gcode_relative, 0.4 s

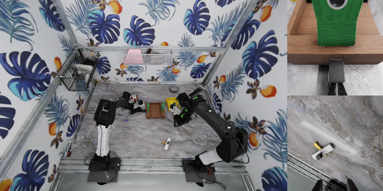R 220 -170 163, -10 21 -97, 44 -87 -23, 34. L 409 77 23, 2 -81 -59, -100 -3 1, 3. Camera -137 54 907, 63 0 -78, 1 -100 0

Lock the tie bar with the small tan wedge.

T1 G91 G1 X-35.6 Y12.1 Z-17.4 A-3.5 B-4.4 C15.5 S33.8
T2 G91 G1 X0.0 Y0.0 Z0.0 A-0.1 B0.1 C0.0 S3.1
